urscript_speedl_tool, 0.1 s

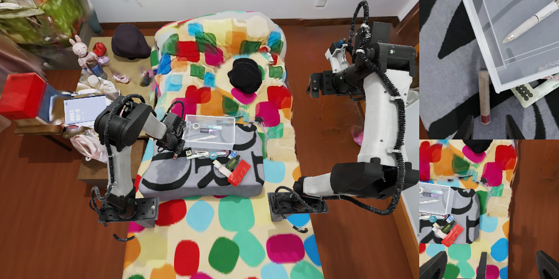R 354 522 462, -3 88 47, 100 0 6, 94. L -156 930 469, 13 96 24, 91 -2 -40, 33. Camera 996, 0 88 48, 100 0 0

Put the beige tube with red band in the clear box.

speedl(in_tool([0.000, 0.000, 0.000, 0.00, 0.00, 0.00]), a=5) # right
rq_move(0) # right
speedl(in_tool([-0.008, 0.000, 0.029, 0.00, 0.00, 0.00]), a=5) # left
rq_move(169) # left
